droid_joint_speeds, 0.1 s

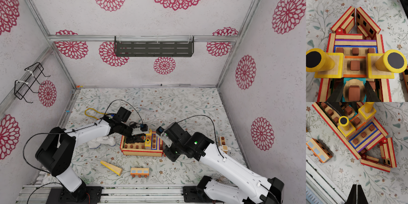R joints 47 60 56 -61 -1 0, 162 -129 173, 30 32 -90, 73 -68 0, 3. L joints -34 99 60 -25 38 49, 258 3 94, -5 -71 -71, -100 5 1, 31. Camera -130 -65 890, 63 1 -77, 0 -100 -1

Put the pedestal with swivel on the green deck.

[0.00, 0.00, 0.00, 0.00, 0.00, 0.00, 0.97, -0.03, -0.03, -0.02, 0.08, 0.04, 0.02, 1.00]
